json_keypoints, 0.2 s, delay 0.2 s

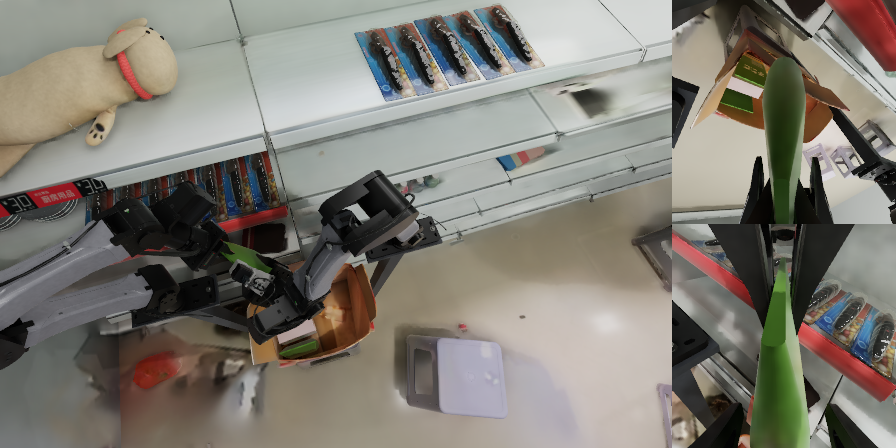R 15 91 61, 79 49 -37, 59 -76 26, 59. L 49 134 104, -8 -35 -93, 59 -77 24, 10. Camera -233 -52 816, 37 -10 -92, -27 -96 0
{"right": {"points": [-80.3, 31.8, 104.8, -8.9, 121.0, 50.8, 38.2, 60.3, 71.2]}, "left": {"points": [58.7, 175.9, 215.5, 57.9, 122.0, 107.3, 40.0, 145.2, 100.1]}}

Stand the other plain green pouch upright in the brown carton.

{"right": {"points": [-120.9, 0.0, 122.6, -50.5, 88.9, 66.6, -3.1, 28.2, 86.5]}, "left": {"points": [58.3, 175.4, 215.8, 53.5, 124.5, 106.8, 41.6, 139.8, 102.0]}}
